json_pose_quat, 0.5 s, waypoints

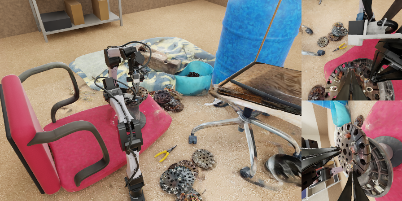R 59 5 326, 56 62 -55, -27 -49 -83, 0. L 116 -8 354, -5 -68 -73, -99 10 -3, 0. Camera -88 -1002 1112, 21 75 -63, 96 -27 0
{"right": {"position": [0.059, 0.005, 0.326], "rotation": [0.432, -0.840, 0.262, -0.196], "gripper": 0.000}, "left": {"position": [0.116, -0.008, 0.354], "rotation": [0.263, 0.619, -0.694, 0.257], "gripper": 0.000}}

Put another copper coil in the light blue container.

{"right": {"position": [0.062, 0.004, 0.308], "rotation": [0.407, -0.853, 0.252, -0.207]}, "left": {"position": [0.116, -0.010, 0.349], "rotation": [0.261, 0.622, -0.696, 0.248]}}
